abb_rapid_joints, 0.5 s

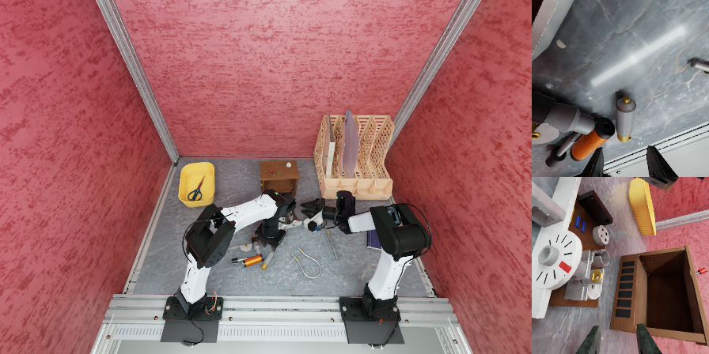R joints 10 109 40 37 -51 -102, 375 -109 72, 40 85 -34, 36 19 91, 31. L joints -47 115 88 -74 11 -16, 200 42 71, -28 1 -96, -49 -86 13, 38. Camera -119 63 891, 63 -1 -77, 0 -100 1
T_ROB_R: MoveAbsJ [10.0,109.4,40.0,37.1,-50.6,-101.5], vmax, fine, tool0;
T_ROB_R: g_MoveTo 30.5;
T_ROB_L: MoveAbsJ [-46.8,114.8,87.7,-74.3,11.3,-15.7], vmax, fine, tool0;
T_ROB_L: g_MoveTo 38.4;

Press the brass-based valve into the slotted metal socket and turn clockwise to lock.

T_ROB_R: MoveAbsJ [10.0,109.4,40.0,37.1,-50.6,-101.3], vmax, fine, tool0;
T_ROB_R: g_MoveTo 29.9;
T_ROB_L: MoveAbsJ [-47.4,115.6,85.0,-68.2,11.8,-15.8], vmax, fine, tool0;
T_ROB_L: g_MoveTo 37.9;
